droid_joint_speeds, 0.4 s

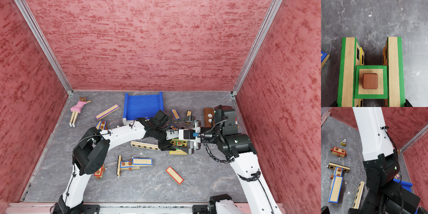R joints 9 58 64 -44 -61 -69, 212 -121 326, 22 93 -30, 85 -3 53, 89. L joints -47 125 95 -29 26 35, 307 -132 69, 0 -63 -78, -100 -1 1, 62. Camera -126 -62 893, 64 0 -77, 0 -100 0

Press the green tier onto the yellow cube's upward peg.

[0.00, 0.00, 0.00, 0.00, 0.00, 0.00, 0.07, -0.01, 0.01, -0.02, 0.03, -0.03, 0.00, 0.77]
